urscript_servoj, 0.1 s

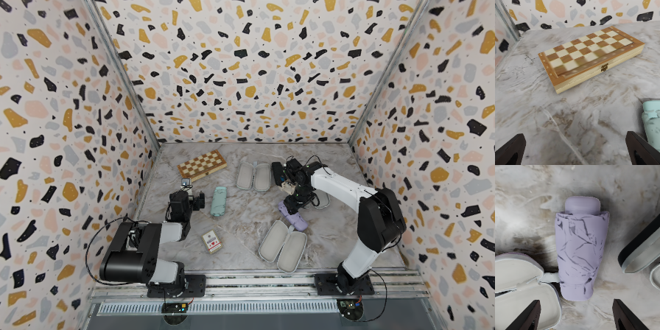R joints 28 99 74 -65 0 -8, 269 -157 98, -1 0 -100, 60 -80 -1, 67. L joints -4 81 15 39 -8 1, 351 304 82, 89 9 -44, 7 -100 -7, 94. Camera -145 62 870, 64 -2 -77, -1 -100 1
servoj([0.4947, 1.7311, 1.2850, -1.1369, -0.0076, -0.1322]) # right
rq_move(74) # right
servoj([-0.0691, 1.4139, 0.2699, 0.6755, -0.1470, 0.0256]) # left
rq_move(0) # left

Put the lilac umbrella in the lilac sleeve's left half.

servoj([0.4968, 1.7739, 1.2081, -1.0217, -0.0072, -0.0910]) # right
rq_move(60) # right
